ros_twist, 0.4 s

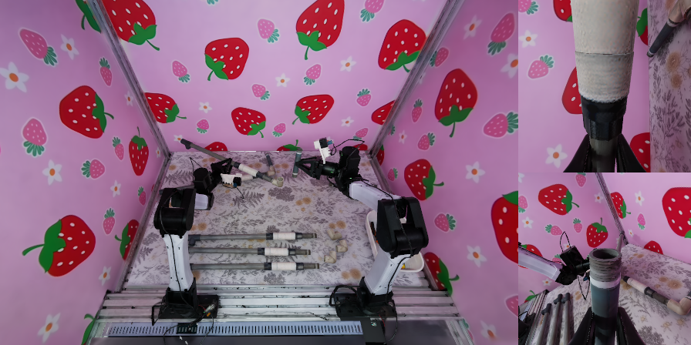R 448 -105 251, 32 95 -4, 84 -30 -45, 21. L 554 190 147, 85 -53 -1, -3 -3 -100, 22. Camera -133 45 894, 64 1 -77, -1 -100 -2

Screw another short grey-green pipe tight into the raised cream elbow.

right_twist: {linear: {x: -0.019, y: 0.069, z: 0.027}, angular: {x: -0.07, y: -0.28, z: 0.31}}
right_gripper: {position: 0.000}
left_twist: {linear: {x: 0.000, y: 0.000, z: 0.000}, angular: {x: 0.00, y: 0.00, z: 0.00}}
left_gripper: {position: 0.000}
